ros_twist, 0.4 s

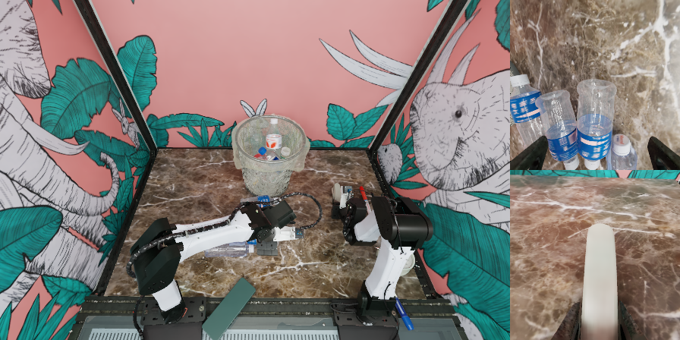R 418 -317 18, 88 -2 -48, -2 -100 1, 32. L 215 -4 119, 30 -19 -94, -95 2 -30, 88. Camera -118 50 884, 64 0 -77, 1 -100 1

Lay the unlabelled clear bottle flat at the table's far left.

right_twist: {linear: {x: -0.015, y: -0.001, z: 0.013}, angular: {x: 0.01, y: -0.01, z: 0.00}}
right_gripper: {position: 0.046}
left_twist: {linear: {x: -0.007, y: 0.011, z: -0.026}, angular: {x: 0.02, y: 0.07, z: 0.05}}
left_gripper: {position: 0.089}
